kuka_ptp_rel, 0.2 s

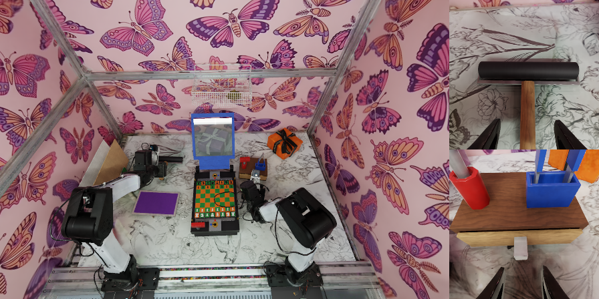R joints 31 101 32 29 33 24, 371 -189 34, 83 -14 -54, -16 -99 0, 37. L joints -5 103 58 0 -1 0, 462 269 73, 70 -5 -71, -7 -100 0, 57. Camera -93 -46 888, 63 -1 -78, -2 -100 -1

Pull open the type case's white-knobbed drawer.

R: PTP_REL {A1 -0.75, A2 1.07, A3 0.98, A4 -0.10, A5 -0.69, A6 -0.25}
R: GRIP(35.5)
